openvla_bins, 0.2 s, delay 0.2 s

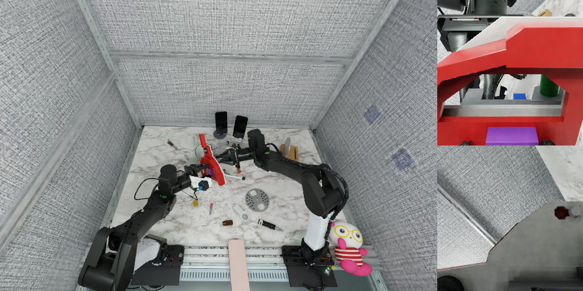R -1 61 804, -98 18 5, 19 94 29, 16. L -48 110 782, 81 -31 49, 18 94 30, 48. Camera 882, 2 -62 -79

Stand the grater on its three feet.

128 127 129 130 131 131 0 128 128 128 128 128 128 123
